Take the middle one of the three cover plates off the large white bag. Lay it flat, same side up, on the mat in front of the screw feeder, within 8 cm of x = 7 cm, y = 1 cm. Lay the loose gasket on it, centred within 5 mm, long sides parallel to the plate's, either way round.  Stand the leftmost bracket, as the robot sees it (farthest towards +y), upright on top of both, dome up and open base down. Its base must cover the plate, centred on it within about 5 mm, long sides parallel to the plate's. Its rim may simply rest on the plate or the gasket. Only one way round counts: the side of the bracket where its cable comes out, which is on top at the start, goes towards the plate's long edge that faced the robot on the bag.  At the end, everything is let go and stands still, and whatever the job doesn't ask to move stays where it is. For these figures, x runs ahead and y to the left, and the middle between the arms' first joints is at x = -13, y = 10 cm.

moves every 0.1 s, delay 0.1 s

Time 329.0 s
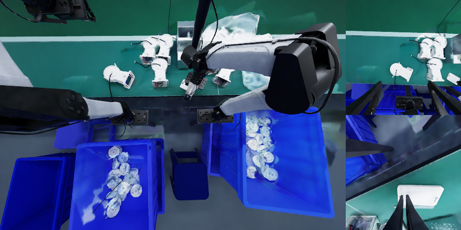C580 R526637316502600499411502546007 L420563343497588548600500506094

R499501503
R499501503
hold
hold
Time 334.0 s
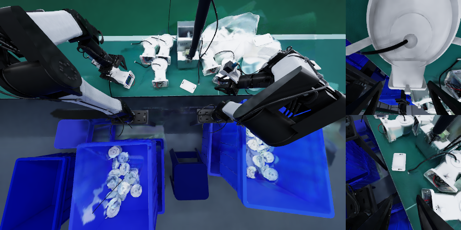C580 R553615313438573528542500591049 L425627328521597488535504594094

L496521513506499502500
L496511513506499502500
L497506511505500502500
L498503508504500501500
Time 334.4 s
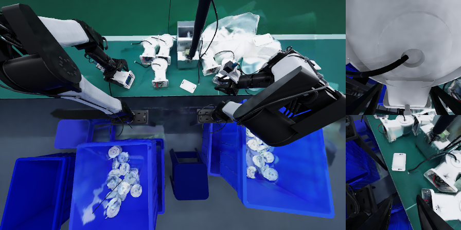C580 R553615313438573528542500591049 L425632330520597491534502594094

L498503506
L499502504
L499502504
L499501503501500500460
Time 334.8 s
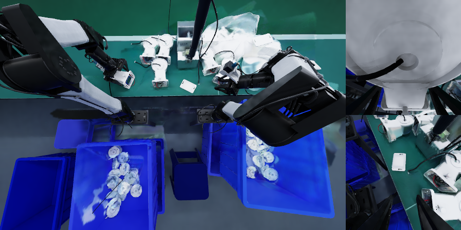C580 R553615313438573528542500591049 L424632331520598492534501594094

L499501502501500500460
L500500502500500500471
L500500502501500500481
L499500502501500500482
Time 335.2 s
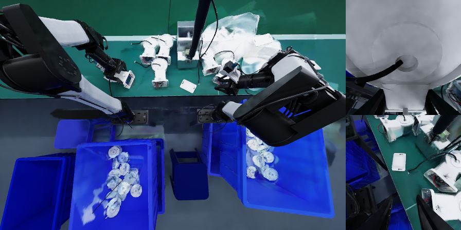C580 R553615313438573528542500591049 L424632331520598492534501594065

L499500502501500500482
L502481501
L505463500
L508445499
L509431498
